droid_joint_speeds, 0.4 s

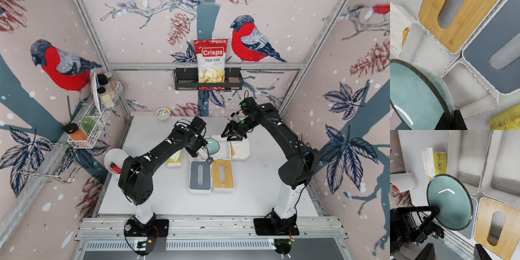R joints 19 110 115 -78 -36 25, 355 -80 242, 3 64 -77, 0 -77 -64, 40. L joints -36 99 89 -55 10 107, 320 39 172, 23 -38 -90, -53 73 -44, 5. Camera -142 82 873, 66 -1 -75, -1 -100 0

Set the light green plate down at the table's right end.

[0.00, 0.00, 0.00, 0.00, -0.01, 0.00, 0.56, 0.01, 0.02, 0.02, -0.02, 0.02, 0.01, 1.00]
